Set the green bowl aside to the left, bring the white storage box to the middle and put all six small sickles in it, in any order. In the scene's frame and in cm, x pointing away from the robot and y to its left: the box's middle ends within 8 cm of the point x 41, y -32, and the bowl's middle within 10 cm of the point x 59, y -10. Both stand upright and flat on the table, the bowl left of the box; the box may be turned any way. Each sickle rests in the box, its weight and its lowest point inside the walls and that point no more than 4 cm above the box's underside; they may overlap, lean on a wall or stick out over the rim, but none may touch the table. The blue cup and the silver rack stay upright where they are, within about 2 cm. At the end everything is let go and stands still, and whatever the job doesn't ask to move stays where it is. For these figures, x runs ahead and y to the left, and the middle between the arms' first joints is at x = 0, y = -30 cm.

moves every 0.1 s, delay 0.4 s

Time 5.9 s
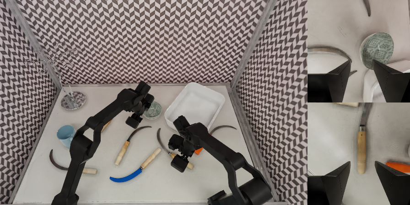C551 R535708334494600503555501583048 L487701392520593531550463578043

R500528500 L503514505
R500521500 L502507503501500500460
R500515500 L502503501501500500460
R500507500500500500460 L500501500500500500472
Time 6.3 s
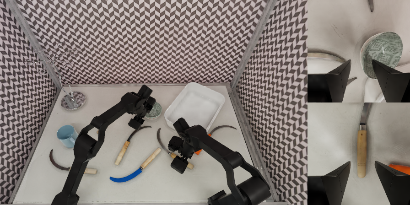C551 R535714334494600503555501583048 L489711395520593531550463578043

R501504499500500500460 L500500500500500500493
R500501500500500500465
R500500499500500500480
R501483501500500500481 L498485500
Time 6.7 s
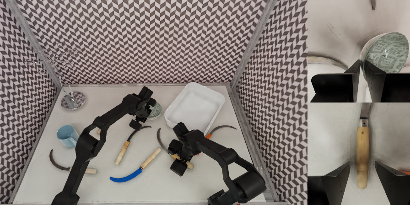C551 R535721334494600503555501583041 L489714396520593532550463578006

R501467503500500500481 L496472500
R500463509 L492469500
R500471511 L488475501
R500484509 L491489500
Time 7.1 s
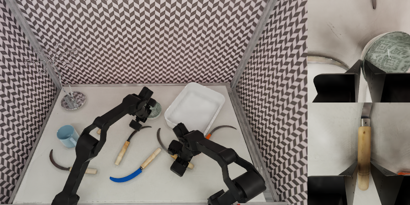C551 R535721334494600503555501583019 L489713395519593531550463578005

R500495502 L497496500
L501498500
L502499499
hold
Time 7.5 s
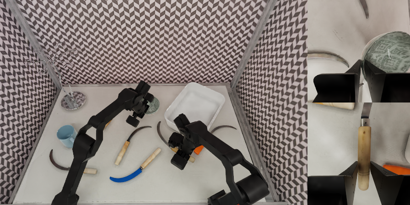C551 R535709337494600503555500583019 L486703396519593532550463578005

hold
hold
L485501504499498500496
L471502508499495501496
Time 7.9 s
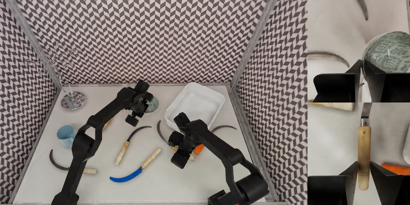C551 R535708338494600503555500583019 L485703396519593532550463578005

R500488506 L451503514499489501496
R501476512 L439503517498485501496
R502467531500509500490 L434503518497482500496
R503465545500518501490 L433503518497481500496
R504474555500532502490 L434504518498481500496
R504483556500540503490 L435507518497482500496
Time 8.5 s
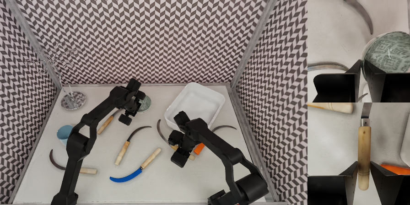C551 R535705339494600504555500583019 L472704399516594532543465583005

R504492554499544503490 L441511516498487500496
R503496552499543504490 L446516515499490501496
R503498552499543505490 L466518509500495501496
R503498554499544505490 L482519505
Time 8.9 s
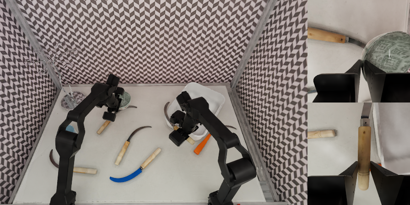C551 R536694357494600505578501563019 L445705406508595531521468592005

R503503553502538505490 L495512502
R503509552504532505490 L498505501
R502527536502518503490 L499501500500500500524
R501542521498506501490 L500500500500500500524
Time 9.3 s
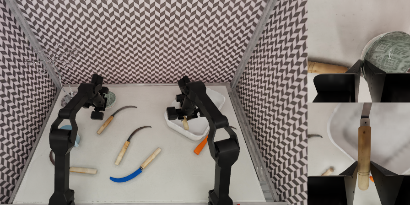C551 R537693379495600507600505507019 L427711410503595530509469595005

R501550508496501499490 L500500500500500500521
R500549503497500499490
R500535501
R499525501
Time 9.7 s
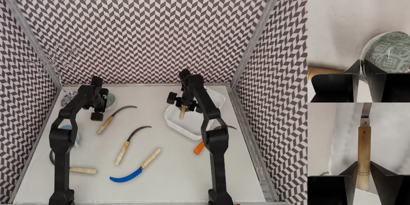C551 R538701396494599512595509470019 L426714411503595531510469595018

R499511501500500500515
R500506500500500500515
R500502500500500500514
hold
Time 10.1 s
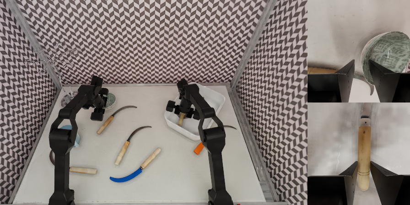C551 R538718397495600508595507470019 L426713411503595531510469595028

hold
hold
hold
R502487499 L500488496
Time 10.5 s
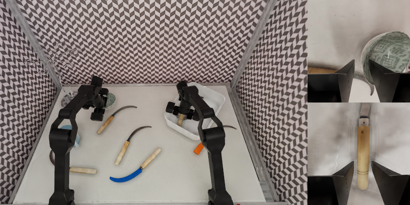C551 R538720397495600509595507470033 L426713411503595531510469595028

R503472498 L499476492
R513453496500503504510 L505470480500506502522
R521441494500506507510 L510471471501512504522
R541448491500509509505 L521482457502528509511
R554461488500511510500 L528490447503540513500
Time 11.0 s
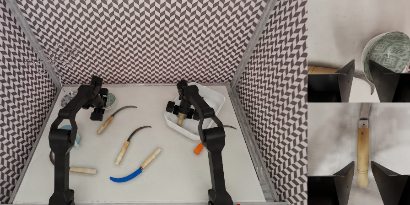C551 R538717397495600509595507470032 L426711410503595530510470595028

R566483487501511510500 L531499445504548516500
R570495487502511510500 L530502448504549517500
R563505488502509508500 L528504451504549517500
R555509490503508505500 L529504451504550517500
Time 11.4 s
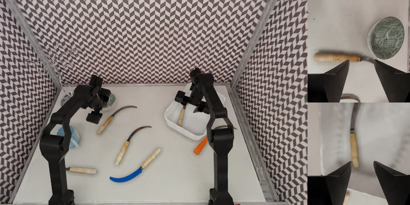C551 R550697395487599509591516461043 L432702396504595531536470588049

R536512494502504502500 L530506450505549516500
R522513497 L531507448505549515500
R508507499 L528508452504540511500
R503503499 L525509458504532508500
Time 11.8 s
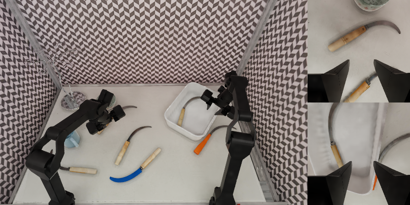C551 R576695390476596514581528448043 L444702375505595532589481541049

L517510471502518504500
L511509482501509502500
L504505493501503500500
L501501498
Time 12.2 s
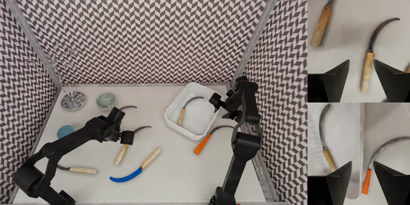C551 R584699389475595516579530447043 L457705356509594533598497480049

hold
hold
hold
R497510504501501500500 L500510501
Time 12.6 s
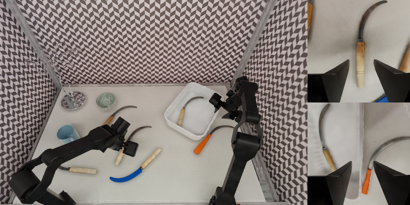C551 R584699389475595516579530447043 L460708349511594533594500467049

R494520507 L500521501
R493526507 L499529500
R493525506 L500528500
R495520504 L500522500
R497514503 L500516500
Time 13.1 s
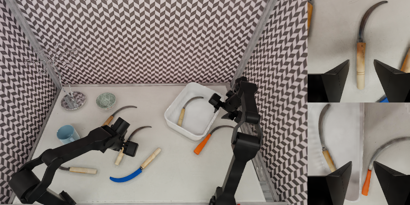C551 R583701390475595517579530447043 L460710349512593534594500467049

R498507502500500500460 L500508500500501501460
R499503501500500500460 L500504500499501501460
R500501500500500500472 L500501500499500500466
R500500499500500500493 L500500500500500500482
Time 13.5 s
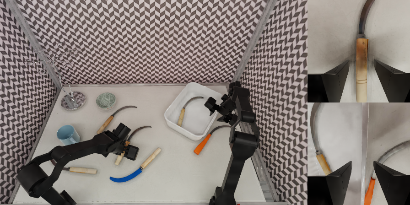C551 R581710391475595517579530447043 L460720349512594534594500467049

R499500500500500500495 L501483501500500500482
R500500500500500500495 L503466502500500500482
R498484500500500501495 L507462507
R496468499 L509470509
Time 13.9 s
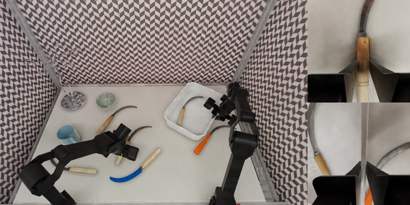C551 R581711392475595517579530446005 L460721350511594533594500467019

R491464500 L506484506
R487468500 L502495502
R490482501
R496492500
